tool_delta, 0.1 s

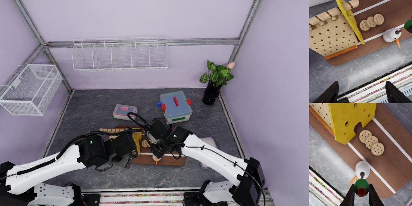R 6 727 319, -28 92 27, 72 1 69, 22. L -136 682 269, 16 91 38, 90 2 -43, 70. Camera 881, -1 77 64, 100 1 0

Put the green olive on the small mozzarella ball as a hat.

R493500508499497501478 L500500498500501500501
